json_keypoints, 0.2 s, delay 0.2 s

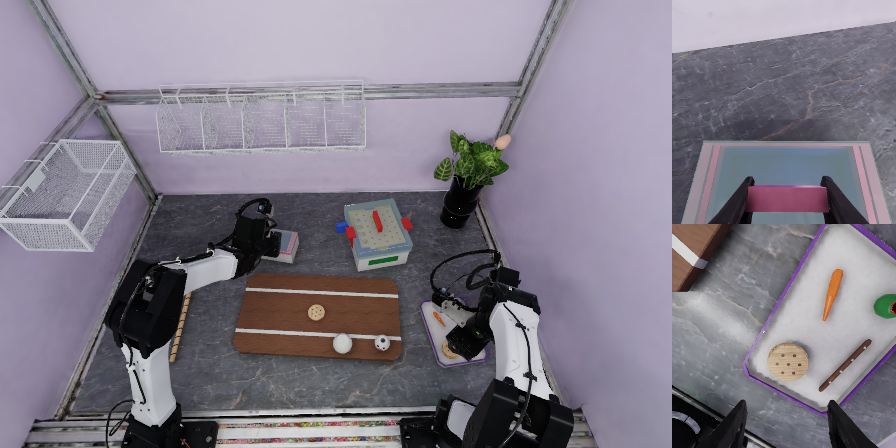R 182 -357 77, 12 12 -99, 64 -77 -2, 57. L 510 125 70, 77 -15 -61, -20 -98 -1, 46. Camera -118 -63 881, 64 -1 -77, -2 -100 -1
{"right": {"points": [168.1, -371.6, 195.0, 157.9, -327.5, 77.4, 206.9, -386.7, 76.1]}, "left": {"points": [416.8, 143.2, 143.9, 503.0, 92.6, 69.9, 516.4, 157.2, 70.7]}}

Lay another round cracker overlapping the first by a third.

{"right": {"points": [167.7, -374.5, 179.4, 160.9, -328.2, 62.2, 211.0, -387.9, 61.7]}, "left": {"points": [416.7, 143.1, 144.0, 507.6, 114.7, 70.2, 511.8, 135.0, 70.4]}}
